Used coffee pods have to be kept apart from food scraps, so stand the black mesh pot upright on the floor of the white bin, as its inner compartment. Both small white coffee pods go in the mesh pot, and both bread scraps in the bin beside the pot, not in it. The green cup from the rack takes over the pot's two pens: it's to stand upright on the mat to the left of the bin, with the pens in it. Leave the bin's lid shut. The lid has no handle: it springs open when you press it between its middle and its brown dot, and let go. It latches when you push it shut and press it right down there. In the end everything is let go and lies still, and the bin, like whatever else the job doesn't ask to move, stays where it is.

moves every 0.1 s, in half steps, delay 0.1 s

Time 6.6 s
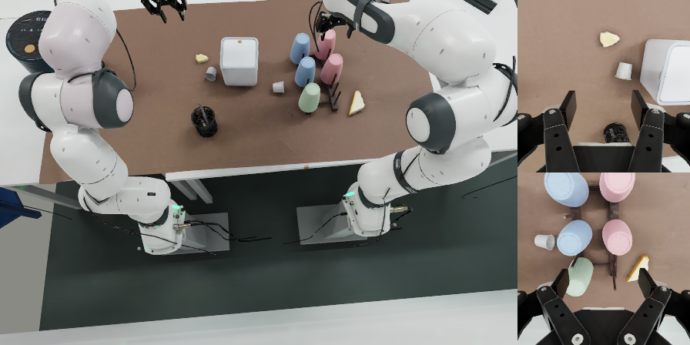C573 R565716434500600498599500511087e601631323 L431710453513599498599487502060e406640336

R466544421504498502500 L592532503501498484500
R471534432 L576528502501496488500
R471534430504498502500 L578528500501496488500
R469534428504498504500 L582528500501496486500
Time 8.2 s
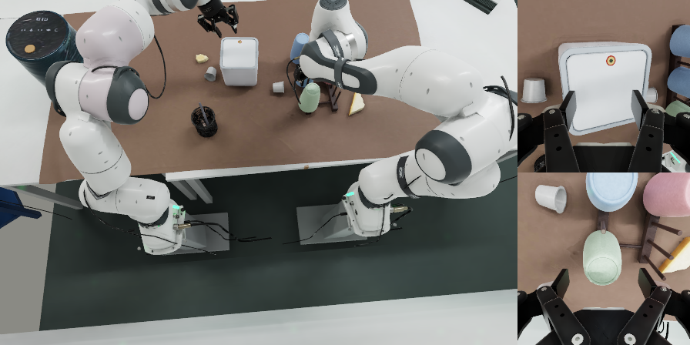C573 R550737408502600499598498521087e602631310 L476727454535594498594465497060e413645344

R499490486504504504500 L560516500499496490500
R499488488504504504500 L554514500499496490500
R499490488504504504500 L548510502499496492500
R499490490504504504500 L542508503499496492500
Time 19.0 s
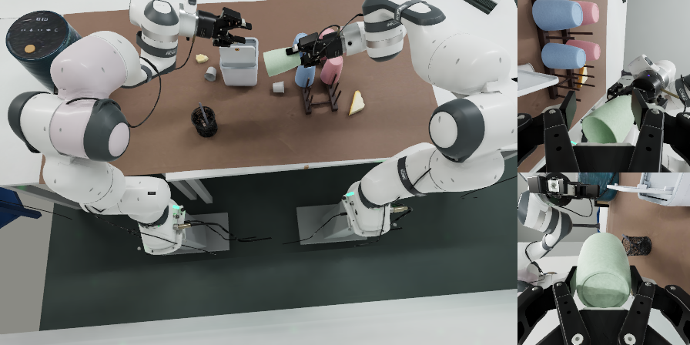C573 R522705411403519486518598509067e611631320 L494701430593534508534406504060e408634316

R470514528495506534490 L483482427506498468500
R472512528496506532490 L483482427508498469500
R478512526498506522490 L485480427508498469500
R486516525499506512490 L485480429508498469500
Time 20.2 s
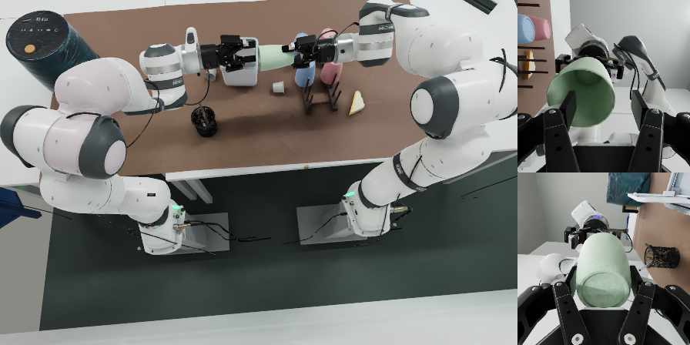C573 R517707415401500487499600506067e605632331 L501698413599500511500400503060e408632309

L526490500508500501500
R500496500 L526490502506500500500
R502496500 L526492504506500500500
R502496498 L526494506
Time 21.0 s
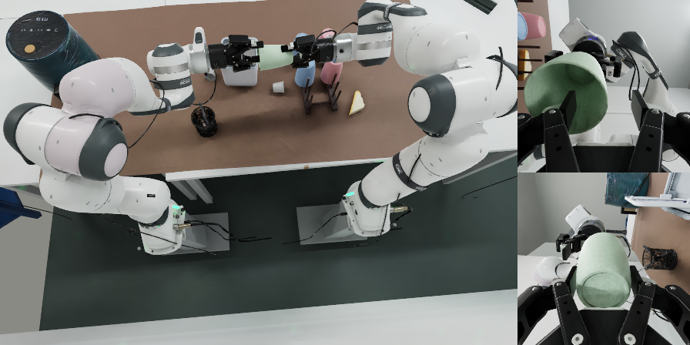C573 R517707415401500488500600506067e604632332 L506698412599500511500400503060e409633309

R502496496 L510496507
R502496496 L508496505506498500500
R502496496 L508496505506498500500
R502496496 L508496503
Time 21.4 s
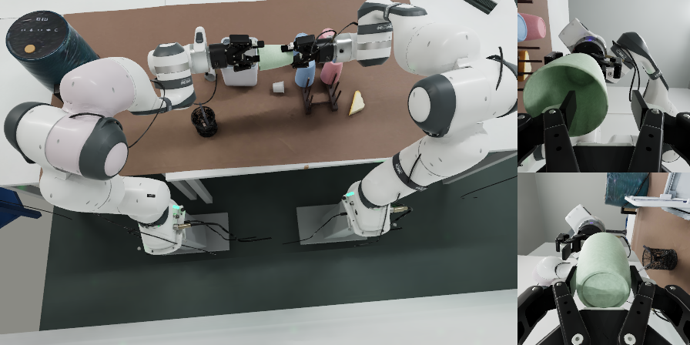C573 R517707415401500488500600506067e604632332 L507697413599500512500400502060e409633310

R502496496 L506498500
R502496496
R500498496
R500500496
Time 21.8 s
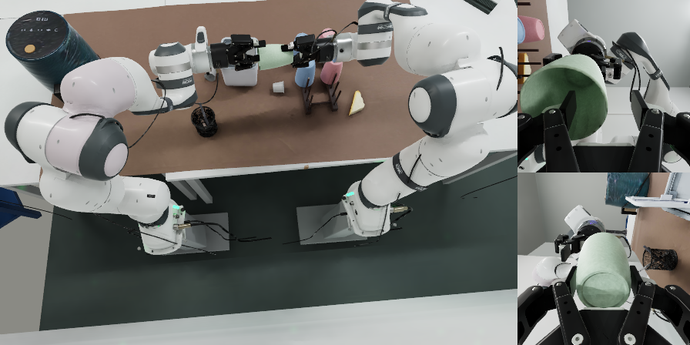C573 R517707416401500488500600507067e605632332 L508697413599500512500400500060e409633310

R500500496
R500502496
hold
hold
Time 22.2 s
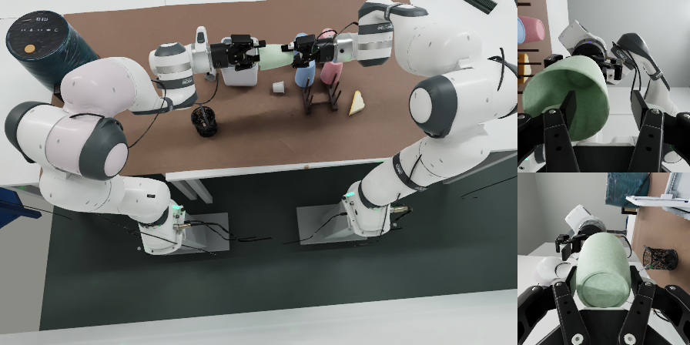C573 R517707415401500488500600506067e605632332 L508697413599500512500400500060e409633310

hold
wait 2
L498500500500500500460
L498500500500500500460
L498500500500500500460
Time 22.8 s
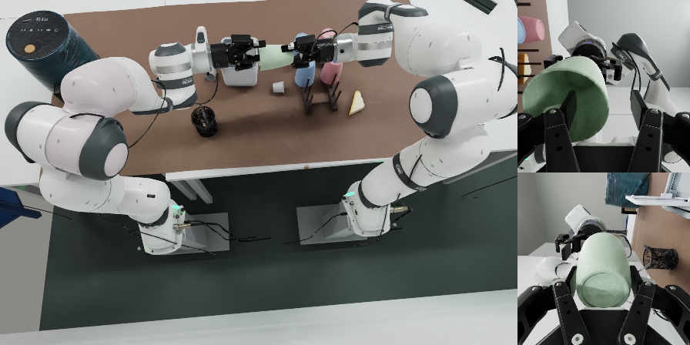C573 R517707415401500488500600506067e605632331 L508697413599500512500400500044e409633310

L498500500500500500460
L498500500500500500471
L498500500500500500482
L498500500500500500494
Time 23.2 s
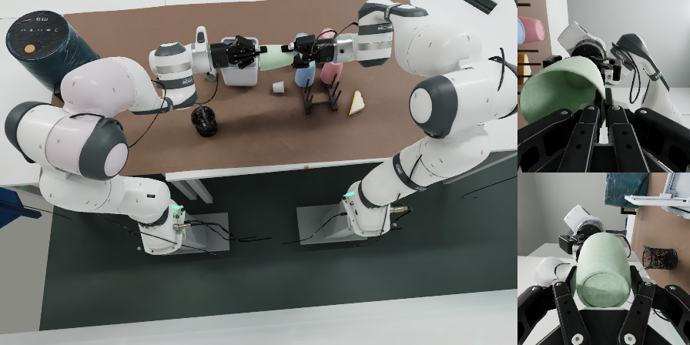C573 R517707415401501488500600506067e605632331 L508697413599500512500400500006e409633310

L498500500500502500495
L498500500500502500495
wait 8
R500498498502500502521
R500498500502500502521
R500498500502500502521
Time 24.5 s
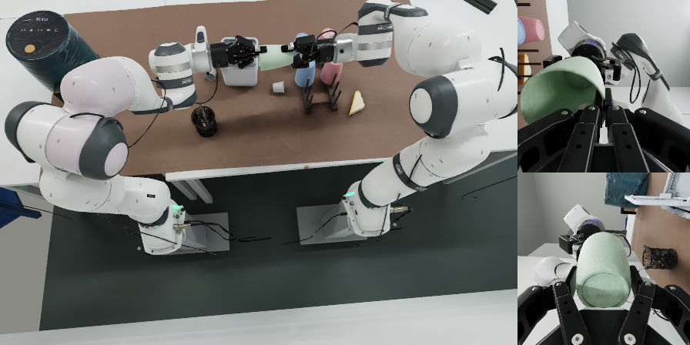C573 R517707415401500488500600506073e605632331 L507697413599500511500400500005e409633310

R502500502502500500514
R504506504
R504508504 L502498496
R504508504 L502498496
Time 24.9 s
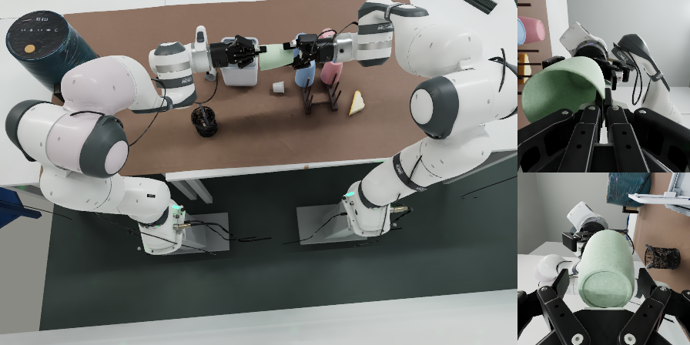C573 R517706415401500487499600506087e605632331 L507697413599500511500400500005e409633311

R504508504 L502498496
R502508504 L502498496
R502508502 L500498496
R500508502 L500498496
R526508504 L475498490
R552508508 L451500486500498504495
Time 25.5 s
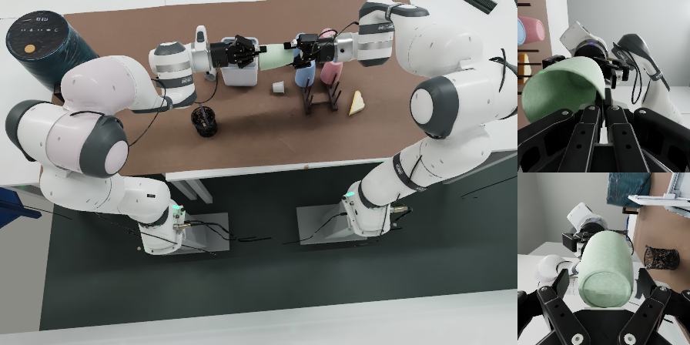C573 R517706415401500488499600507087e605632331 L507697413599500511500400500005e409633310

R578512508496498496500 L431504483497498514495
R596512505492494493500 L419510478496498524495
R598514503491490491500 L422508472494498528495
R594522503483484483500 L416514472493496536495
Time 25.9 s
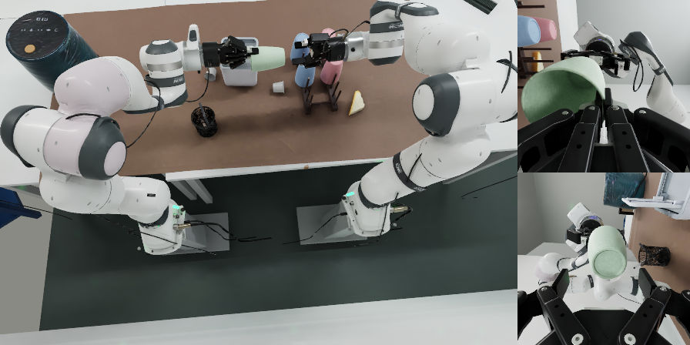C573 R530708416401502488502600507087e607632331 L498699412599509509509400500005e408632306

R590530503476478474500 L410524475493494544495
R560526506478480478500 L429520481493492534495
R555532510476478474500 L427522485493492536495
R560542508472476468500 L421532482493492542495
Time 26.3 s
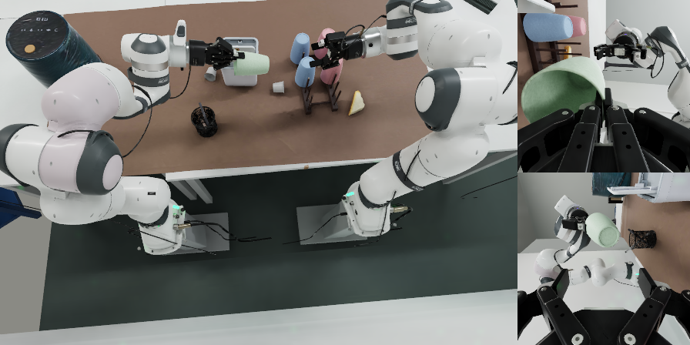C573 R542710416403511480511599499087e608633333 L488703410596528508528404502005e408632299

R545538509478480474500 L437526487494492532495
R555538512476480472500 L431524489495492534495
R566542509474480466500 L423530488495492540495
R554534508478482472500 L437524489496492532495
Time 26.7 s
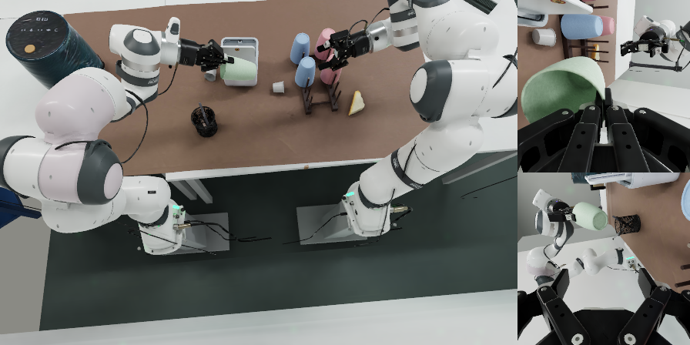C573 R550716415407522469526596492087e607634338 L478708409588547507546411504005e408632294

R561534511476484468500 L430522491495492534495
R568538509475482464500 L425526490495492540495
R554530508478484470500 L438520491496492532495
R561532511478484468500 L438520497497492534495
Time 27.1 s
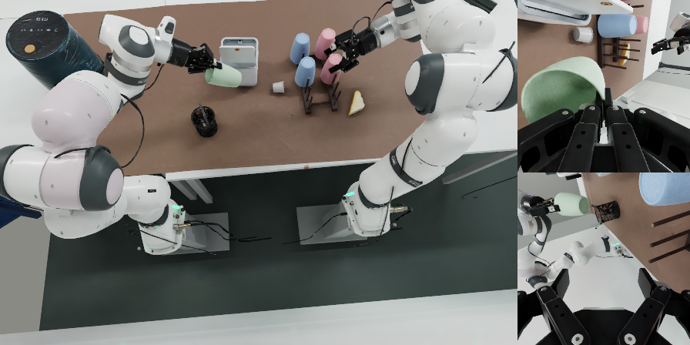C573 R559720416414532461540591486087e606635343 L467712408578562506562422506005e409633291

R570538509475484462500 L432528499497494540495
R584546508473482454500 L425538504496494548495
R589546511474482452500 L425540512496494550495
R591546511474484450500 L430542521496492550495
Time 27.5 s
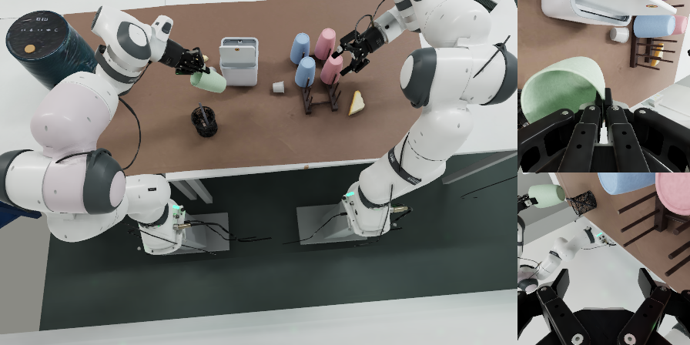C573 R569726415424543451557580482087e605637348 L456719407562578505578437507005e410633289

R589546513476484448500 L434546527496494552495
R589548513476486446500 L441554536496494552495
R589546513478486446500 L448560546494494550495
R585548510478488446500 L457568559494496548495
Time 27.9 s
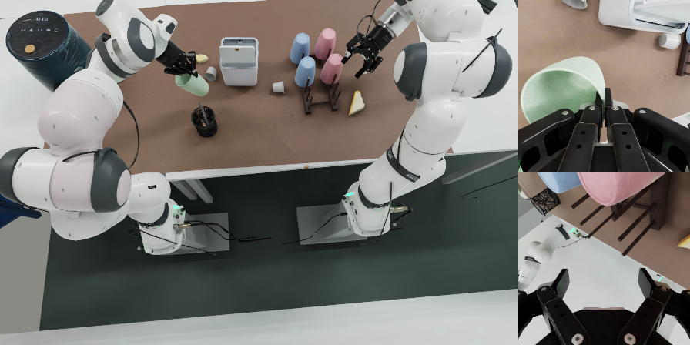C573 R583733415440555442576562480087e603640353 L444726410537593504592462510005e412633293

R583548510480488446500 L463572565492496548495
R559534510485492459500 L482554555496496532495
R553538512487492457500 L486554555496496528495
R555544512487492453500 L480558555496498532495
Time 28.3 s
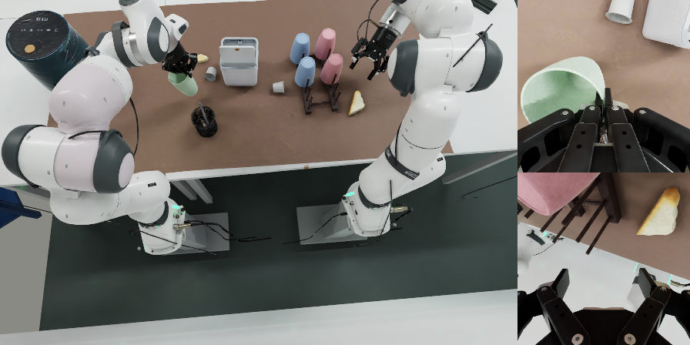C573 R593739415455561436588544480087e601642358 L438735417516599501598484511005e412633303

R551554512490492447500 L480566549496496530495
R539558515494492449500 L493568544498496522495
R529554514495492456500 L501562534499498512495
R519548513497494462500 L506554523500498506495
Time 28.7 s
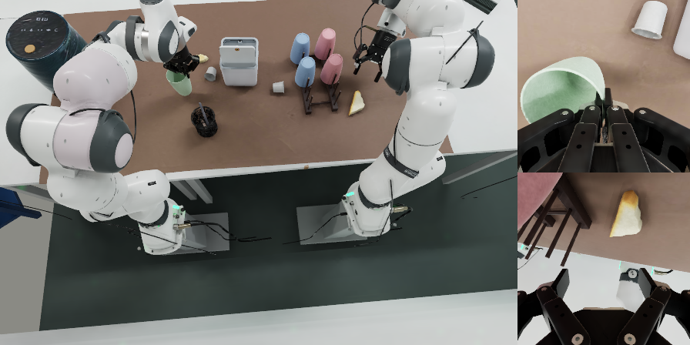C573 R599746415470567432595524482087e599644360 L434745422501600499599499511005e410633313

R513544513497496466500 L509544515
R511540511498496470500 L509534511
R509534509498496474500 L509528509
R507526509500498478500 L510522507
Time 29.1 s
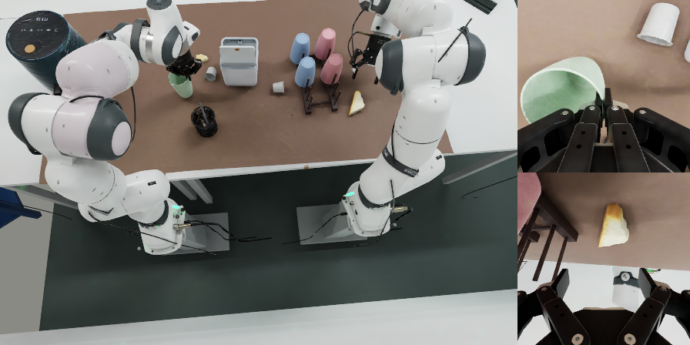C573 R600751416479569430598513484087e596646362 L434750423500600499599500510005e409634318

R505524508499498480500 L508516505
R506524506499498480500 L508510503
R508524507499498480500 L508508503
R506526504500498478500 L508506503
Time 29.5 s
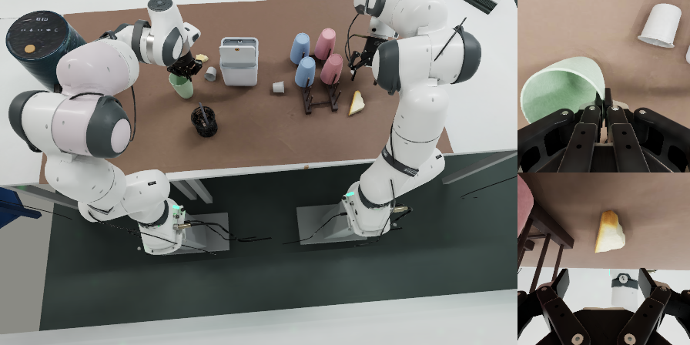C573 R601754416483569430598508484087e595647363 L434751423500600498599500510005e409634319

R506522504499498482500 L508506503
R504518504501498484500 L506508500
R504512506501498488500 L504506500
R506510506501498488500 L500506500
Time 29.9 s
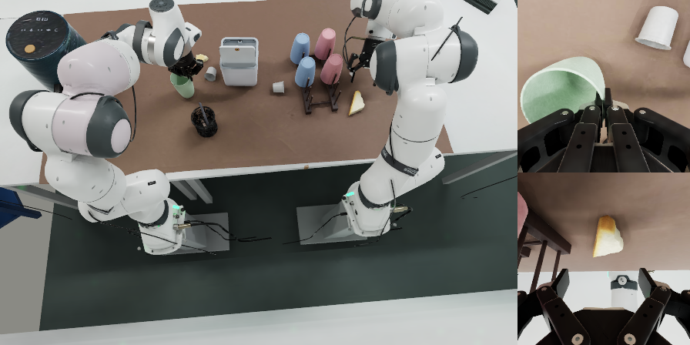C573 R601756416485570430599505484087e594647364 L435752424500600500599500512005e409634319

R506508504501498488500
R506508504501498488500
R502506504501498492500
R502504502
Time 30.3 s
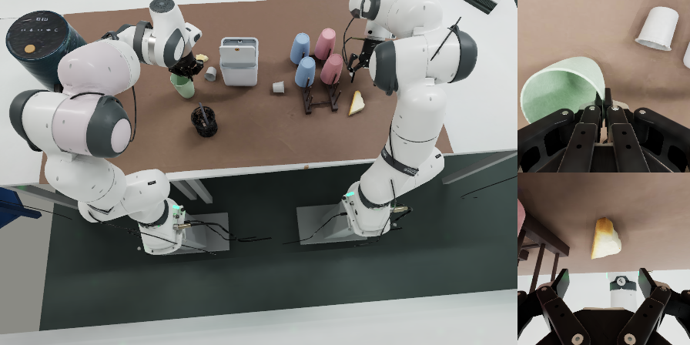C573 R601756416488571430599501485087e594647364 L435752424500600500599500512005e409634319

R502504502
R504502502
R504500502
hold
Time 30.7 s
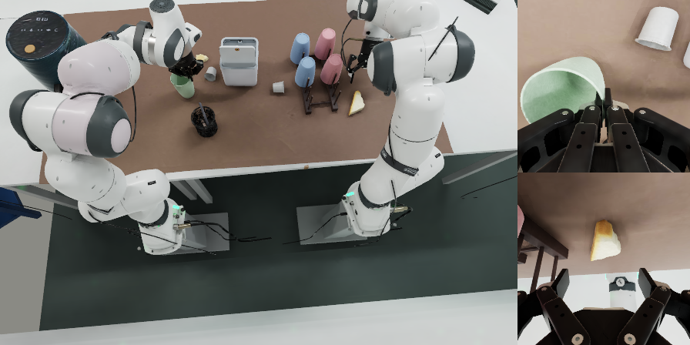C573 R601757416489571430599500485087e593647364 L435752424500600500599500512005e409634319

hold
hold
hold
hold
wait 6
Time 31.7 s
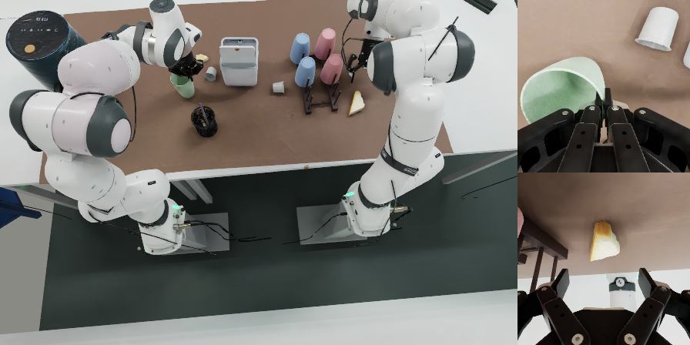C573 R601757417489571430599500485087e593647364 L435752424500600500599500512005e409634319

L500502498500500500539
L500502498500500500539
L500502498500500500539
L500496500500500500527
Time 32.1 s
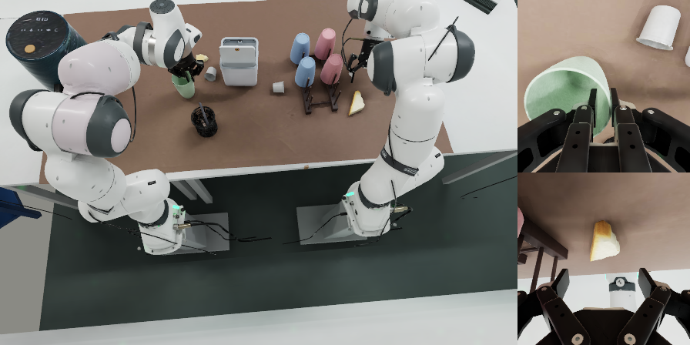C573 R601757417489571430599500485087e593647364 L435753423500600499599500512028e409634320

L502490504500500500515
L502488504
L502488504
L502488504
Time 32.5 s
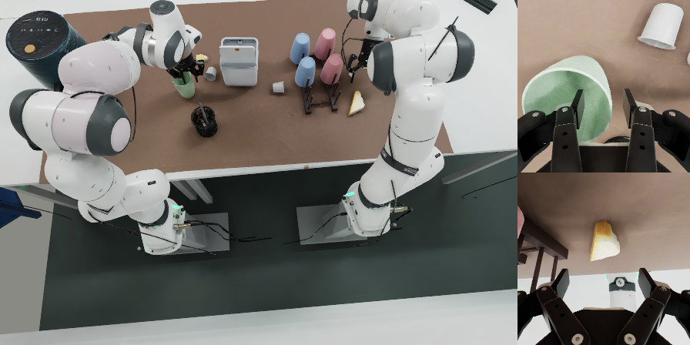C573 R601757417490571430599500485087e593647364 L435753424500600499599500512044e408634320

L502490502
L500494498
L498496496
L498498494
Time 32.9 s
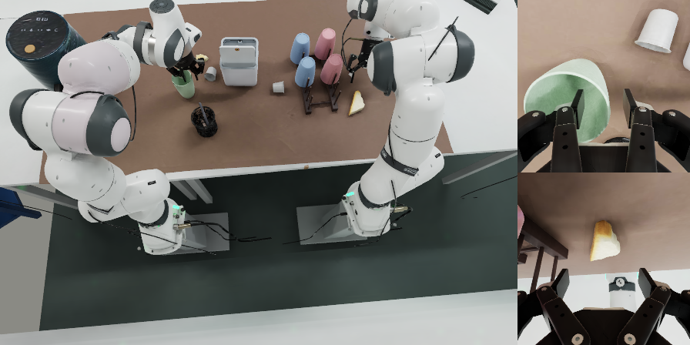C573 R601757417489571430599500485087e593647364 L435752424500600500599500512044e408634320

L498498494
L500472496
L500444498
L510420471502494500500
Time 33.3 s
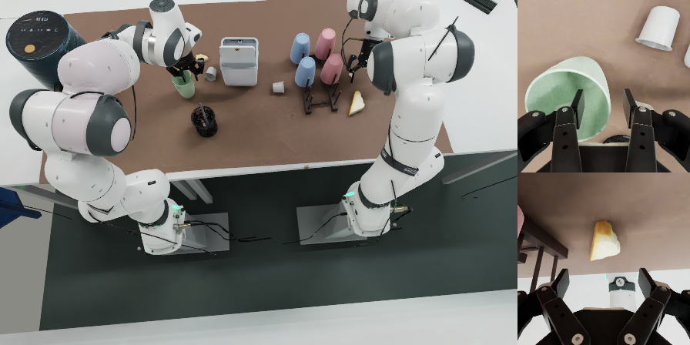C573 R601757417489571430599500485087e593647364 L435750424499600499599501512044e409634318

L520408443502486498500
L532428414502480498500
L538452399502478498500
L538478391502476498500
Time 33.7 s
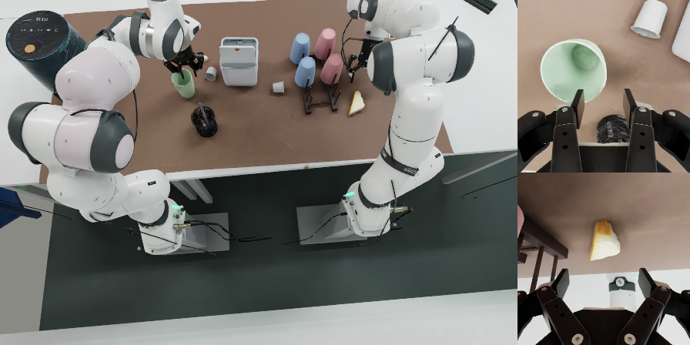C573 R601757417489571430599500485087e593647364 L438738417498600498598502518044e412633308

L529496412502480496500
L526502416502480496500
L528502414502478494500
L531500410502478494500
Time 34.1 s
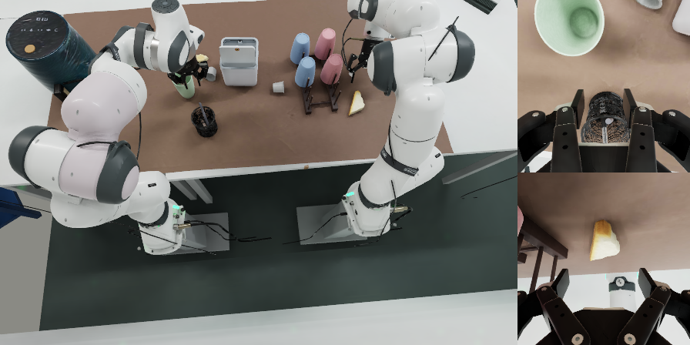C573 R601757417489571430599500485087e593647364 L442737405498600498596503528044e416633295

L523500430504484496500
L518516445504488496500
L513530459504490496500
L514542467502490494500
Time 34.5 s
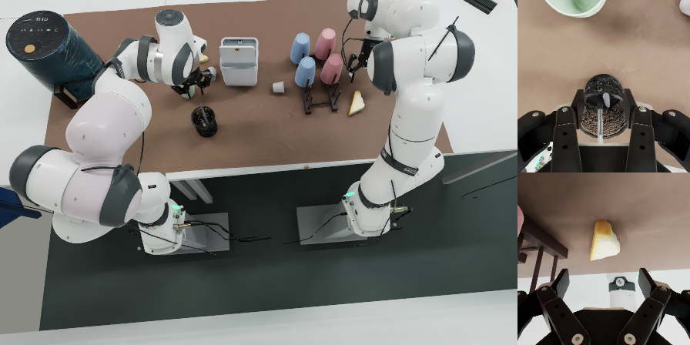C573 R601757417489571430599500485087e593648364 L444738396497600498594504533044e417635287

L514540477503492492500
L513538485505494492500
L513532491505496492500
L514530495505496492500
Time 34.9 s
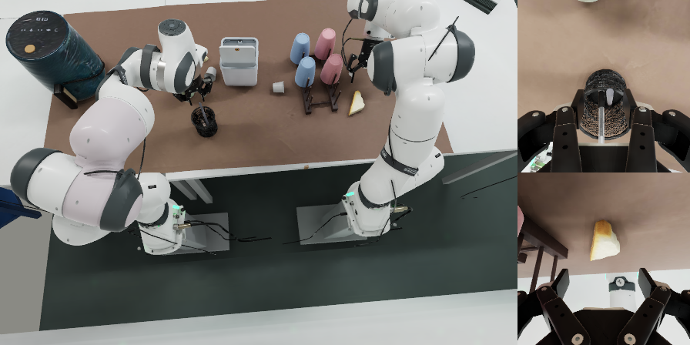C573 R601757417489571430599500485087e593648364 L444742394497600498594504535044e418635286

L516528497505496492500
L516528497505496492500
L516530499503496492500
L516528499503496492500
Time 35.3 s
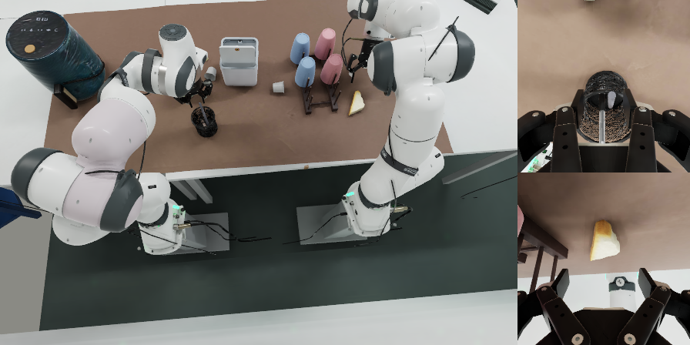C573 R601757417489571430599500485087e593648364 L444745393497600499593504536044e418635286

L518522499503496492500
L518518501503496492500
L518516501501498492500
L518516501501498492500
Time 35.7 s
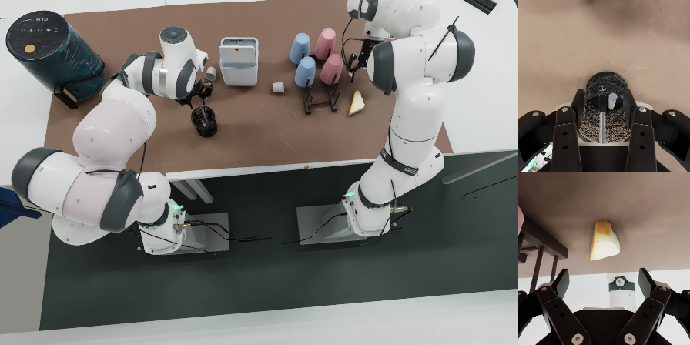C573 R601757417489571430599500485087e593648364 L444746393496600499593504536044e418635286

L518516501501498492500
L516514501501498492500
L510510499
L506504498
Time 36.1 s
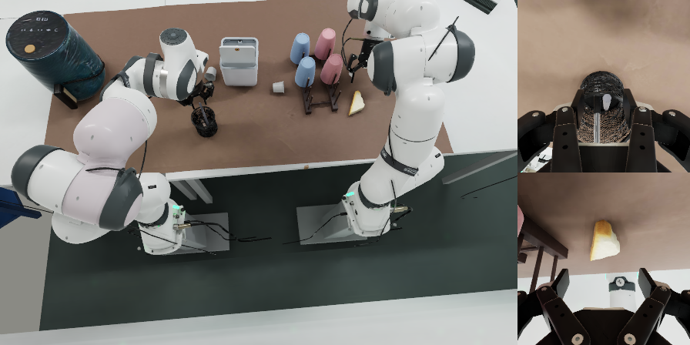C573 R601757417489571430599500485087e593648364 L446748393500600499593501537044e418635287

hold
hold
L498496502
L498496502
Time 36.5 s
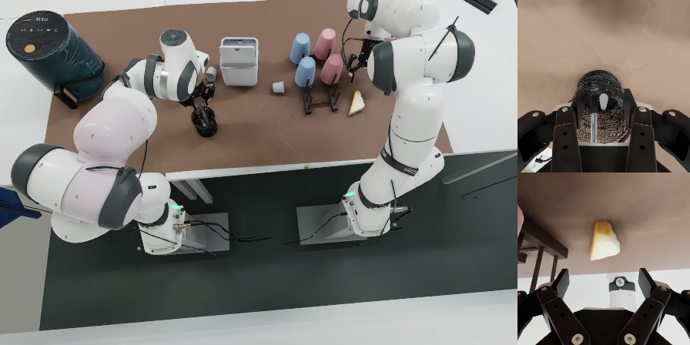C573 R601757417489571430599500485087e593648364 L447748393500600499593500537044e418635287

L498496502
L498496500
L496496500
L498496500
L498498500
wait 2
L498498500500502500460
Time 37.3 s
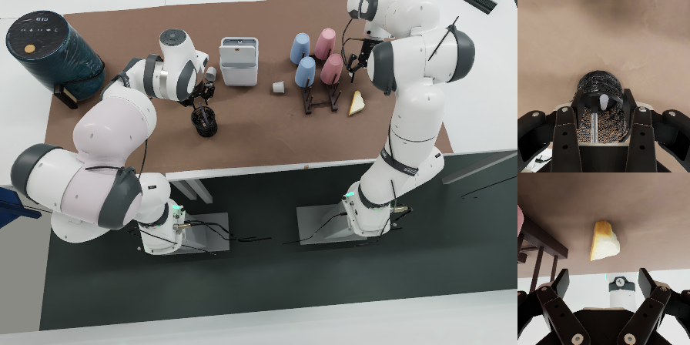C573 R601757417489571430599500485087e593648364 L446748393500600499593500537044e418634287

L498498500500500500460
L498498500500500502460
L500498498500500502473
L500498498500500502487
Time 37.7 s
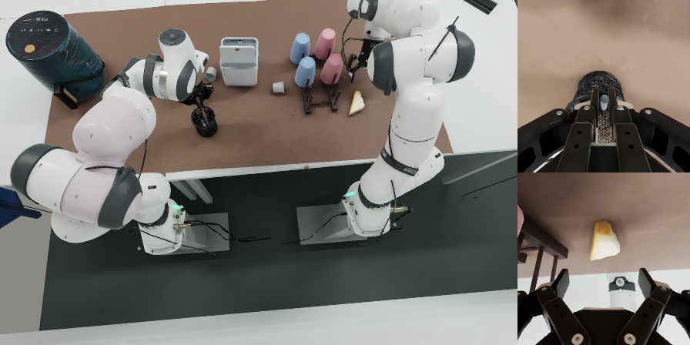C573 R601757417489571430599500485087e593648364 L446748393501600499593500537009e418634287

L500498498500500502491
L498498500500500502491
L498498500500500502491
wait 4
L498472500
L498448498
L498406500
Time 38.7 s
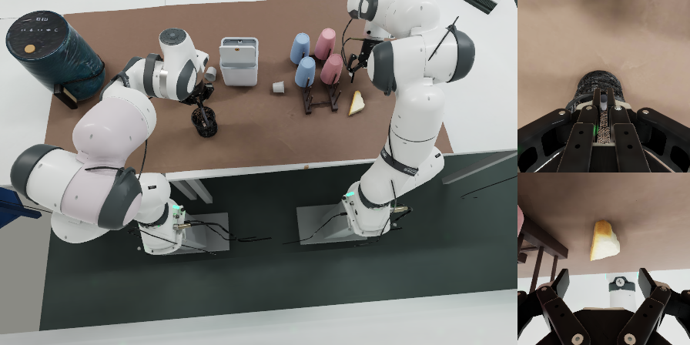C573 R601757417489571430599500485087e593648364 L447746393500600499593500536009e418635285

L494374502
L489354507
L485348511506500502491
L471384536510500505491
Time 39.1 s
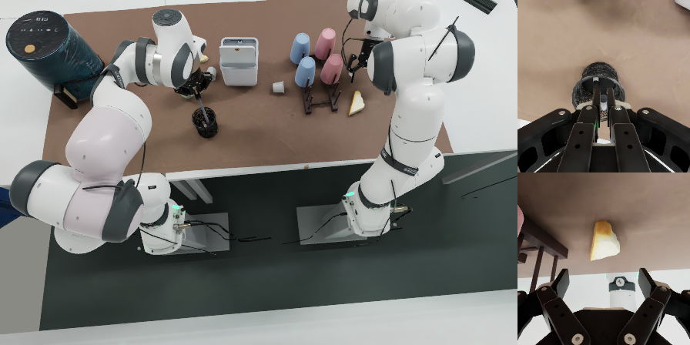C573 R601757417489571430599500485087e593648364 L447725393500600499593500537009e418636280

L460422557516502507491
L450454575516500507491
L443476586516500507491
L441486598519502507491
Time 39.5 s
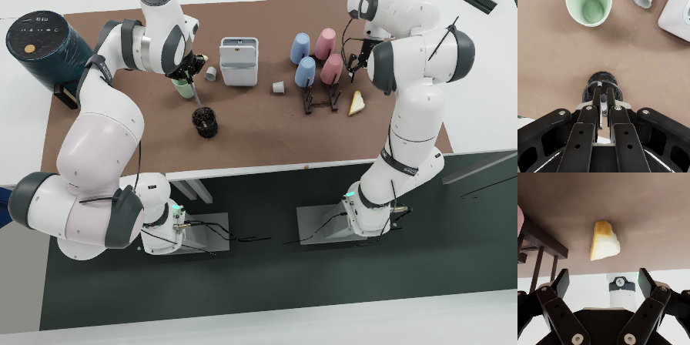C573 R601757417489571430599500485087e593648364 L442713400496600508593500538009e418637277

L442492604519502507491
L458500583514502505491
L458500583512502505491
L455496589516504507491
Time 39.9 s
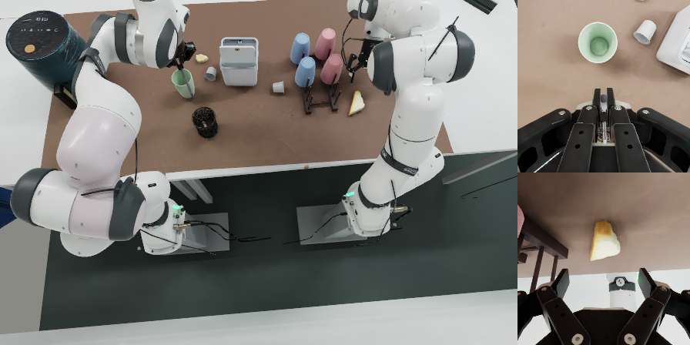C573 R601757417489571430599500485087e593648364 L435711410492598518592500538009e419636280

L448494600518504507491
L460498583514504505491
L460516583514502505491
L457530589516502507491
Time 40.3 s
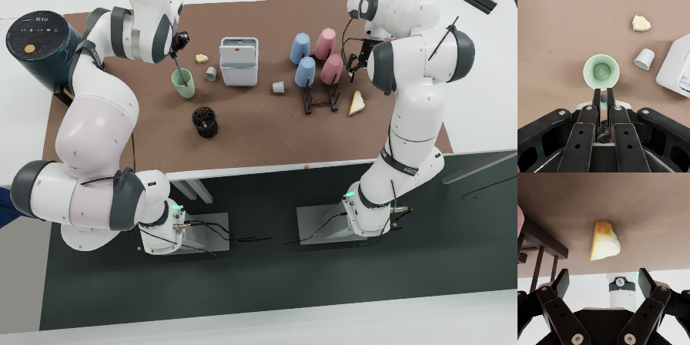C573 R601757417489571430599500485087e593648364 L429708420489596527593500538009e419635285

L460536583514502505491
L471566562508502503491
L483592541
L490586525
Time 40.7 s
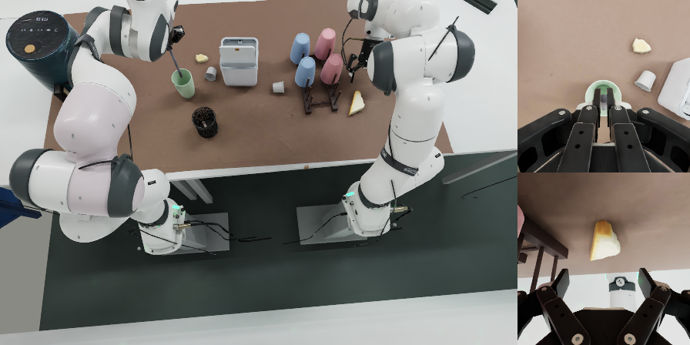C573 R601757417489571430599500485087e593648364 L425713429488594532593500537009e418634290

L493592518
L493592516
L493580514
L493580512
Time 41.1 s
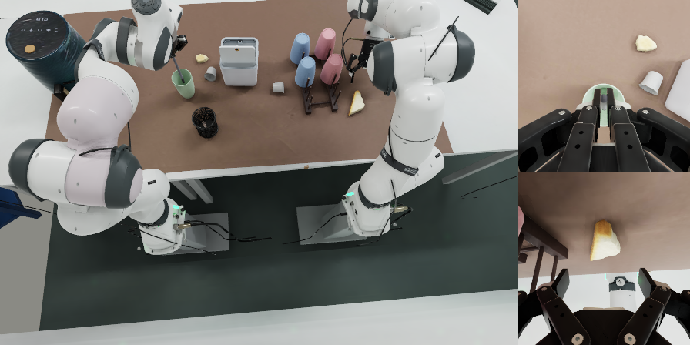C573 R601757417489571430599500485087e593648364 L425724429488594532594500535009e417633294

L495574512
L495570512
L495564512
L497550512
